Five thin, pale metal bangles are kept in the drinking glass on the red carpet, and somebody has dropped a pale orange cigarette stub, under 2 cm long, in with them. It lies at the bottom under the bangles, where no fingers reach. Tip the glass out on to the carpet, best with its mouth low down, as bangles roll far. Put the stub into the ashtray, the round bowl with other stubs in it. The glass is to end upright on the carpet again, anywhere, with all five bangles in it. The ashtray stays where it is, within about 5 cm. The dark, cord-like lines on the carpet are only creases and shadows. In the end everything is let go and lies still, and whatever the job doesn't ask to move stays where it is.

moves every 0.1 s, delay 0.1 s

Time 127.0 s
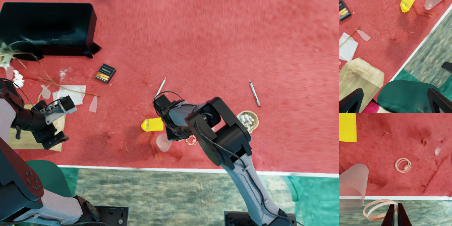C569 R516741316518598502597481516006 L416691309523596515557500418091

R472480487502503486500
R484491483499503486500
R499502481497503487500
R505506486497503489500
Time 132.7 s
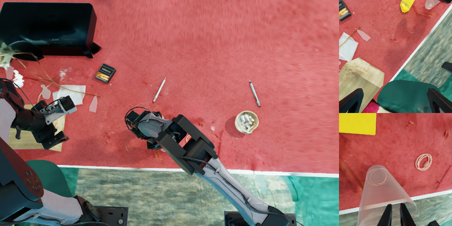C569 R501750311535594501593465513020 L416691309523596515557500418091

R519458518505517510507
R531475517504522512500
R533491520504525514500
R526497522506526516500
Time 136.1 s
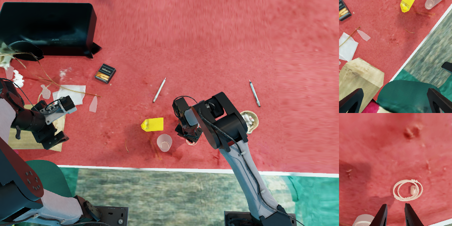C569 R524767322501600499585498447027 L416691309523596515557500418091

R500503501
R501505502
R503508503
R503509504
R501507506
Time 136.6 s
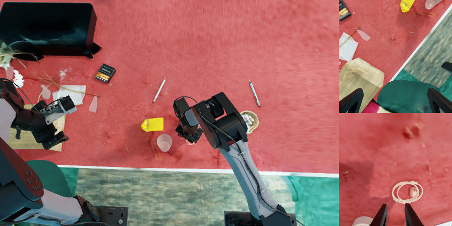C569 R525769321501600498584498446027 L416691309523596515557500418091

R499506506
R498507505
R499508504
R499509502
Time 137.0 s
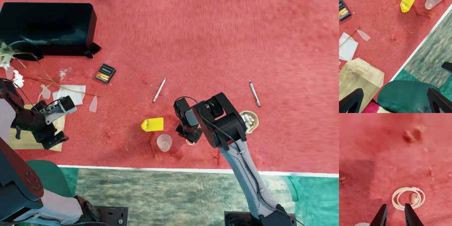C569 R525771322501600499584499446027 L416691309523596515557500418091

R499509503
R499509503
R499509504
R499508504
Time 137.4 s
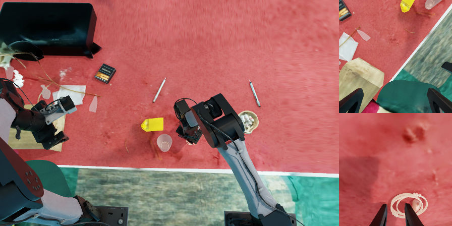C569 R525774322501600498584498446027 L416691309523596515557500418091

R499508504
R500509502
R501511498
R500500500500500500500
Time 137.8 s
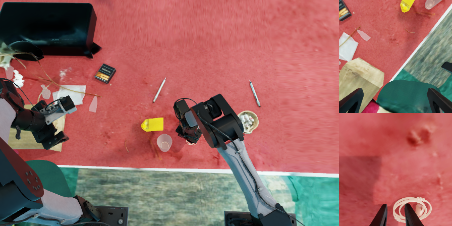C569 R525775323501600499584499446027 L416691309523596515557500418091

hold
R500499500
R500499500
R500498500
R500498500
R500498500500500500495
R500498500500500500495
R500498500500500500493
R500498500500500500493
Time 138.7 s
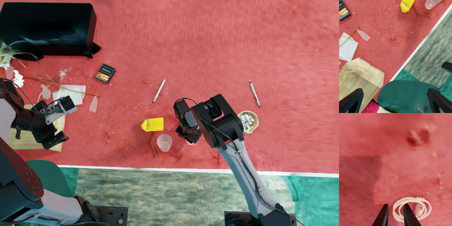C569 R525775323501600499584499446021 L416691309523596515557500418091

R500498500500500500493
R500498500500500500493
R500498500500500500494
R500498500500500500495
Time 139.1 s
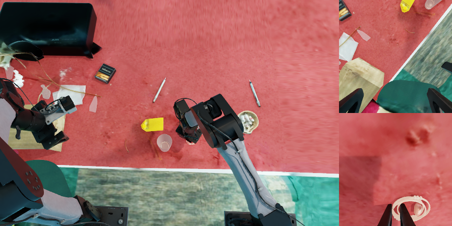C569 R525775323501600499584499446011 L416691309523596515557500418091

R499498500501500500495
R499498500501500500495
R499498500500500500495
R499498501
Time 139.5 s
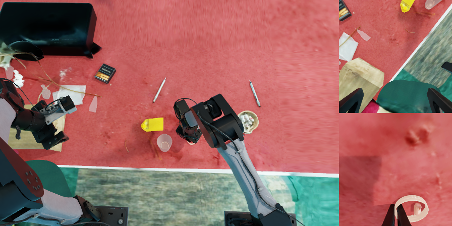C569 R525775323501600499584498445005 L416691309523596515557500418091

R499498501
R499498501501500500506
R499498500
R499498501
R499498500
R499498501
R499498501
R499498500
R499498501
R499498501
R499498500
R499498501
R499498500
R499498500
R499498500
R499498501
R499498500
R499485502
R498473503
R495454503501499501500
R490437508502499502500
R483427508505499506500
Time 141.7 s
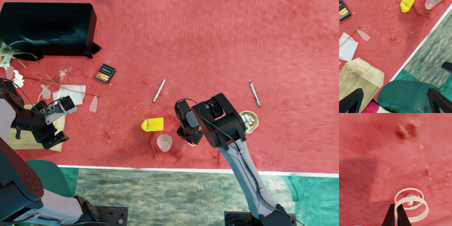C569 R526770321501600498584498445005 L416691309523596515557499418091

R478426503506499509500
R475431494506499511500
R469436491506499512500
R460448491507498512500
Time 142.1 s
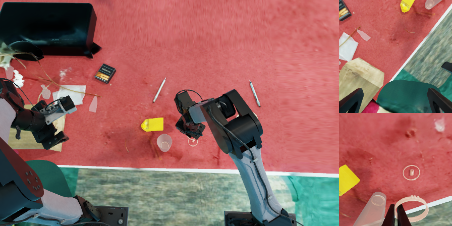C569 R522748321494600504583507445005 L416691309523596515557499418091

R454458492508498512500
R455468492508499512500
R455479490508500511500
R455484492508500511500
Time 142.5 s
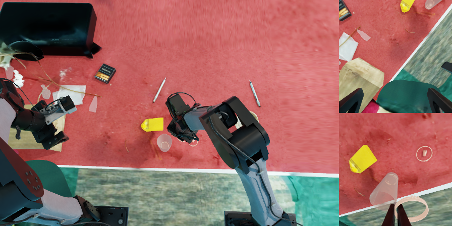C569 R511738316485599508583517447005 L416691309523596515557499418091

R456487496508500511500
R461486500508501510500
R470492505507501509500
R477497508505501507500
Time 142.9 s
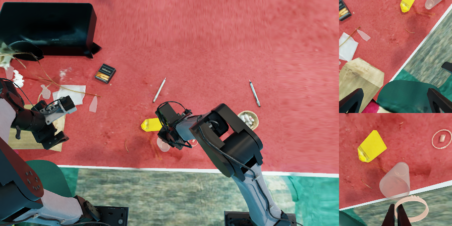C569 R502738312479597512582524448005 L416691309523596515557499418091

R482502508504500505500
R484506506503499504500
R485509504503499503500
R484511504502499503500
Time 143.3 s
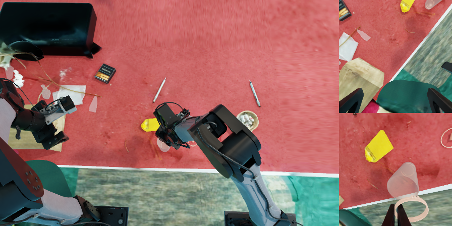C569 R499739313476596515580528447005 L416691309523596515557499418091

R484509505502498503500
R483508507503498503500
R483506507503498503500
R484504507503498503500
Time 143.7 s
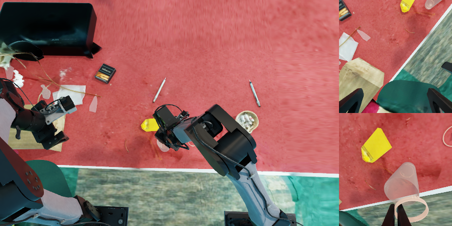C569 R499741312476596514580528447005 L416691309523596515557499418091

R485502506503499503500
R487501506503499502500
R487501506503499502500
R488501505502498502500
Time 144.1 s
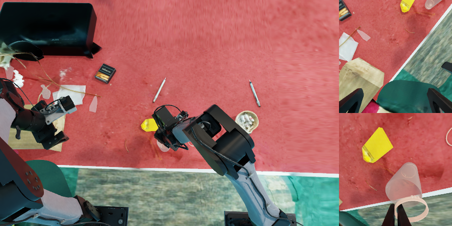C569 R498742313476596515580528447005 L416691309523596515557499418091

R487501505502498502500
R488501505502498502500
R488501505502498502500
R489502504502498502500
R489502504502498502500
R489502504502498502500
R489502504502498502500
R489502504502498502500
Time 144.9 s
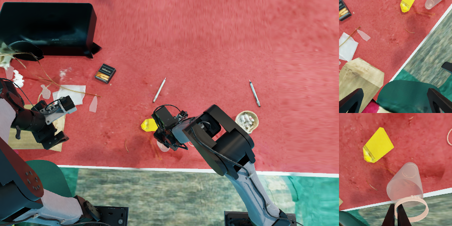C569 R497742313475596515580529447005 L416691309523596515557499418091

R490501504502498501500
R493499503
R496498503
R499499502
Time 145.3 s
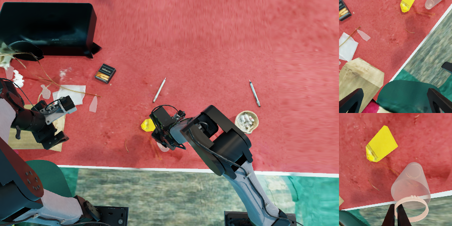C569 R495742313474595516580530448005 L416691309523596515557499418091

hold
R499499502
R499499502
R499499502
R499499502
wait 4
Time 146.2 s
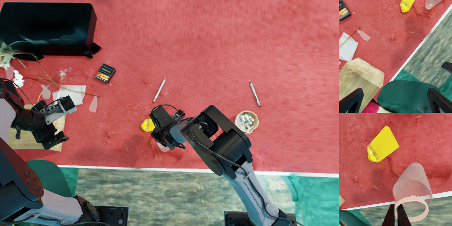C569 R495742314474595516580531449005 L416691309523596515557499418091

hold
R499510499
R498520499
R499527499
R500529498
R500526500
